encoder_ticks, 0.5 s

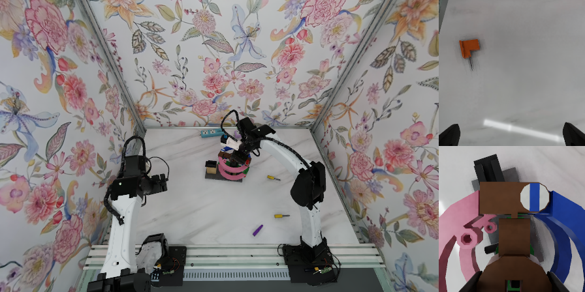R joints 31 121 117 -64 -14 -31, 397 -13 161, 17 39 -91, 91 -42 0, 54. L joints 9 58 61 -66 0 -5, 226 344 197, 46 8 -88, 24 -97 4, 90. Camera -128 70 892, 63 -1 -77, -1 -100 0
2406,3424,3376,1316,1890,1694,54,2156,2703,2737,1300,2047,1994,90

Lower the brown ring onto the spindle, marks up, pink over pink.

2406,3417,3344,1346,1889,1694,13,2156,2703,2737,1300,2047,1994,89
